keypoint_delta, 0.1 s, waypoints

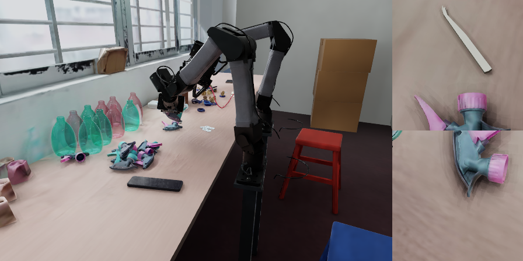R -3 272 1220, -43 89 -16, -16 10 98, 14. L -100 313 1147, -3 48 88, 99 11 -3, 31. Camera 428, 0 34 94, 100 0 0

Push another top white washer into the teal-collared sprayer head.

R501526494529517517547519527 L498499512481549460543559460
